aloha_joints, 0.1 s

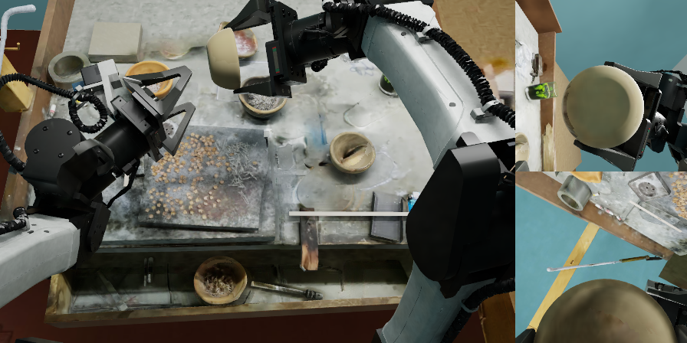R joints 12 110 101 -50 -53 92, 414 -9 240, 14 84 -52, -86 -15 -49, 86. L joints -11 81 25 61 34 -85, 354 65 236, 70 -71 8, -15 -4 99, 93. Camera -3 -1 703, 45 -6 -89, -3 -100 6
[-0.192, 1.415, 0.444, 1.069, 0.591, -1.490, 0.99, 0.201, 1.914, 1.755, -0.878, -0.924, 1.603, 0.92]

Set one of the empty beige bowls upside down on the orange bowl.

[-0.193, 1.412, 0.444, 1.070, 0.592, -1.491, 1.00, 0.201, 1.913, 1.748, -0.871, -0.949, 1.604, 0.80]
